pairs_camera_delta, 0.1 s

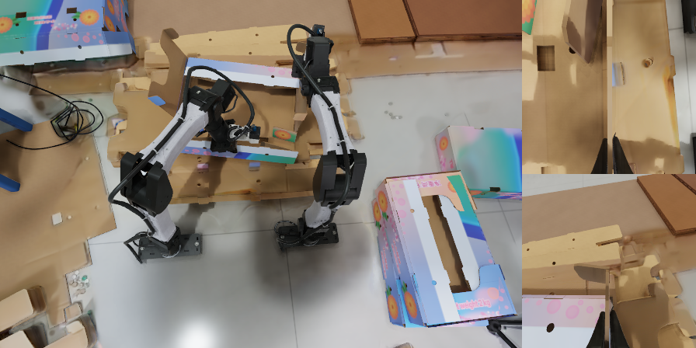R 142 -359 925, 0 -61 79, 99 9 7, 3. L -85 -77 929, 32 45 83, -7 89 -45, 3. Camera 1017, 3 -36 -93

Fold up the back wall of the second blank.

R: position x=+8 y=+1 z=+4 rotation rx=-0.6 ry=+3.5 rz=-1.9 grip=-3 | L: position x=+6 y=-12 z=-14 rotation rx=+2.6 ry=+2.3 rz=-0.8 grip=-3
